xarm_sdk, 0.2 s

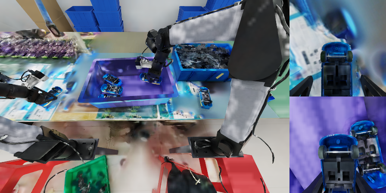R 364 -51 69, 8 21 -97, 96 -29 1, 50. L 266 536 38, 42 -20 -89, -42 -91 0, 88. Camera -23 -1 458, 55 -1 -84, -2 -100 1
right.set_servo_cartesian([363.9, -51.0, 68.9, 179.2, -13.2, 73.5])
right.set_gripper_position(460)
left.set_servo_cartesian([266.0, 536.1, 37.8, 179.9, -27.7, -24.7])
left.set_gripper_position(812)

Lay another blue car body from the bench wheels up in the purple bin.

right.set_servo_cartesian([360.4, -50.2, 41.6, 180.7, -10.7, 73.2])
right.set_gripper_position(338)
left.set_servo_cartesian([266.1, 536.0, 33.8, 179.3, -27.8, -24.4])
left.set_gripper_position(816)
